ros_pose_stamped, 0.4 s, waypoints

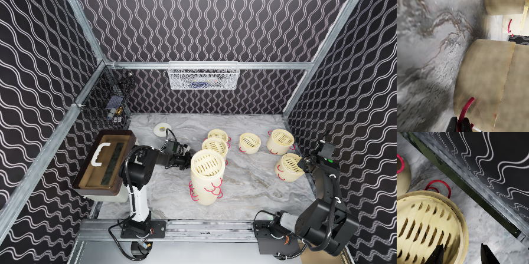R 253 -491 144, 36 -40 -84, -74 -67 0, 38. L 332 64 27, 8 -88 -48, 7 -47 88, 6. Camera -115 57 895, 62 0 -79, 0 -100 0
right_pose: {position: {x: 0.2528, y: -0.4914, z: 0.1440}, orientation: {x: 0.877, y: -0.388, z: 0.258, w: 0.114}}
right_gripper: {position: 0.0377}
left_pose: {position: {x: 0.3315, y: 0.0642, z: 0.0270}, orientation: {x: 0.857, y: 0.052, z: 0.015, w: 0.512}}
left_gripper: {position: 0.0064}

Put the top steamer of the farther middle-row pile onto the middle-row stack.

right_pose: {position: {x: 0.2620, y: -0.5058, z: 0.0974}, orientation: {x: 0.875, y: -0.390, z: 0.260, w: 0.119}}
right_gripper: {position: 0.0404}
left_pose: {position: {x: 0.3315, y: 0.0642, z: 0.0271}, orientation: {x: 0.857, y: 0.051, z: 0.016, w: 0.512}}
left_gripper: {position: 0.0048}
